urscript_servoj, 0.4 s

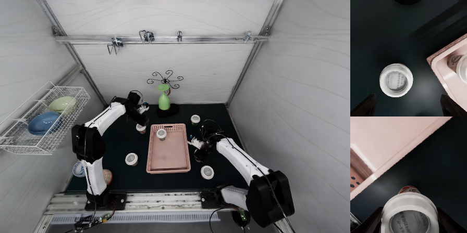R joints 15 76 50 -55 -9 -36, 224 -216 102, 12 19 -97, 79 -61 -2, 71. L joints -16 119 108 -63 5 15, 443 165 142, 24 -16 -96, -53 -85 1, 85. Camera -66 -60 794, 65 -1 -76, -1 -100 0
servoj([0.2551, 1.3199, 0.8750, -0.9556, -0.1553, -0.6258]) # right
rq_move(64) # right
servoj([-0.2813, 2.0735, 1.8766, -1.1015, 0.0881, 0.2677]) # left
rq_move(26) # left

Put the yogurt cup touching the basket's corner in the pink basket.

servoj([0.2531, 1.2899, 1.1557, -1.2449, -0.1567, -0.6277]) # right
rq_move(74) # right
servoj([-0.2313, 2.1504, 1.9668, -1.1609, 0.0420, 0.1880]) # left
rq_move(24) # left
